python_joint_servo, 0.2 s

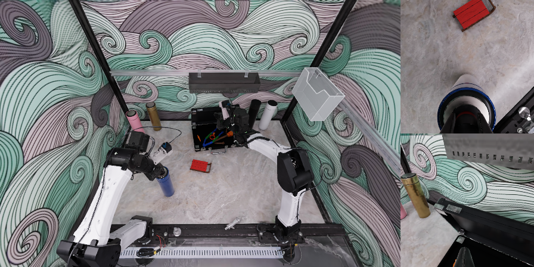R joints 26 112 83 17 -12 1, 524 -30 267, 79 59 -19, 58 -81 -7, 0. L joints -9 63 72 -79 15 34, 205 230 244, 30 -30 -91, -71 -70 0, 22. Camera -131 56 876, 65 0 -76, 0 -100 -1
right.servo_j([0.446, 1.958, 1.454, 0.289, -0.217, 0.024])
right.gripper.move(0.000)
left.servo_j([-0.152, 1.105, 1.264, -1.374, 0.259, 0.595])
left.gripper.move(0.022)

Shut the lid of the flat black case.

right.servo_j([0.421, 2.040, 1.641, 0.119, -0.086, 0.035])
left.gripper.move(0.015)
